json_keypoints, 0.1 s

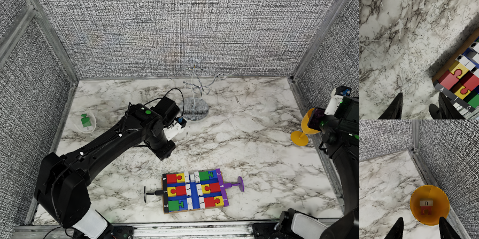R 338 -449 228, 76 -32 -56, -39 -92 1, 45. L 258 101 140, 11 -12 -99, -74 -67 0, 45. Camera -92 49 844, 57 -1 -82, -2 -100 0
{"right": {"points": [246.6, -409.9, 295.7, 350.5, -418.6, 228.0, 325.4, -478.5, 228.3]}, "left": {"points": [244.7, 115.4, 258.7, 233.5, 78.8, 140.4, 281.8, 122.7, 140.2]}}

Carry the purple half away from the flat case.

{"right": {"points": [231.9, -368.9, 287.9, 309.2, -352.6, 191.7, 298.0, -417.7, 194.4]}, "left": {"points": [217.8, 47.2, 251.6, 195.1, 19.9, 132.3, 251.7, 54.1, 132.1]}}
